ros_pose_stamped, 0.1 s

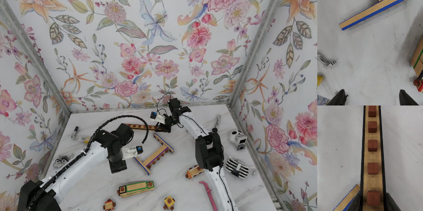R 534 -35 59, 14 70 -70, 98 -17 2, 31. L 296 153 140, 19 10 -98, -94 -28 -21, 71. Camera -60 -28 866, 70 -3 -72, -6 -100 -2
right_pose: {position: {x: 0.5337, y: -0.0352, z: 0.0585}, orientation: {x: -0.703, y: -0.597, z: -0.303, w: 0.240}}
right_gripper: {position: 0.0312}
left_pose: {position: {x: 0.2961, y: 0.1531, z: 0.1397}, orientation: {x: -0.798, y: 0.593, z: -0.046, w: 0.095}}
left_gripper: {position: 0.0709}

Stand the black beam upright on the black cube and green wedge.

right_pose: {position: {x: 0.5180, y: -0.0147, z: 0.1020}, orientation: {x: -0.642, y: -0.644, z: -0.343, w: 0.236}}
right_gripper: {position: 0.0000}
left_pose: {position: {x: 0.3201, y: 0.1769, z: 0.1630}, orientation: {x: -0.796, y: 0.584, z: -0.062, w: 0.145}}
left_gripper: {position: 0.0712}
